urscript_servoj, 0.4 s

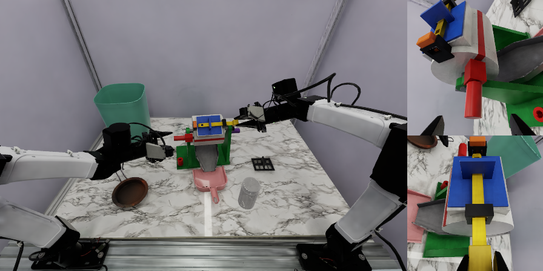R joints 22 95 81 -28 -43 -74, 371 -131 251, 26 84 -48, 79 9 60, 20. L joints -32 80 34 32 21 71, 318 128 194, 58 -78 -21, -42 -7 -90, 61. Camera -176 7 636, 77 -1 -64, 0 -100 1
servoj([0.3826, 1.6548, 1.4117, -0.4823, -0.7587, -1.2930]) # right
rq_move(201) # right
servoj([-0.5594, 1.3892, 0.5981, 0.5606, 0.3733, 1.2427]) # left
rq_move(91) # left

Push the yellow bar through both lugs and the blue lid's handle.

servoj([0.4377, 1.6591, 1.4113, -0.4454, -0.7134, -1.2481]) # right
rq_move(255) # right
rq_move(93) # left
